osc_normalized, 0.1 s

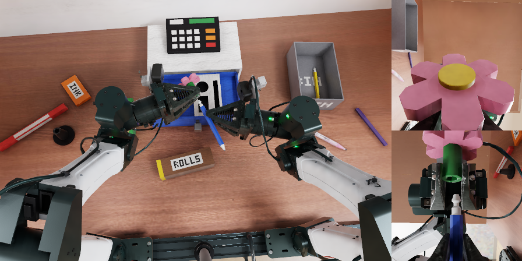R 292 -21 245, 24 97 -1, 0 -1 -100, 10. L 348 17 249, 32 -95 1, 1 1 100, 18. Camera 72 30 786, 32 -2 -95, -7 -100 0

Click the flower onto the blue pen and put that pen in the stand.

[0.000, 0.000, 0.000, 0.000, 0.000, 0.000, 1.00, 0.000, 0.000, 0.000, 0.000, 0.000, 0.000, 1.00]
